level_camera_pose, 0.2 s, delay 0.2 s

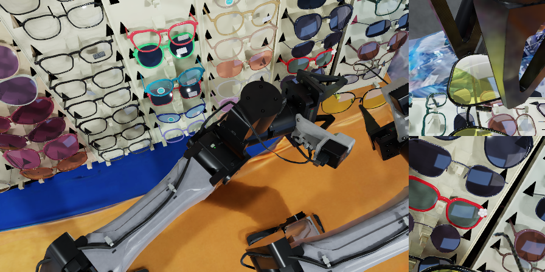R 313 456 236, -19 34 92, 82 -46 34, 61. L 226 454 234, 94 9 34, 6 91 -40, 80. Camera 801, 0 94 35, 100 0 0
R578614309481534592582454534061 L556613308594509534506591460080

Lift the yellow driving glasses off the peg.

R578614309481534592582454534055 L560614310593510535506590457080
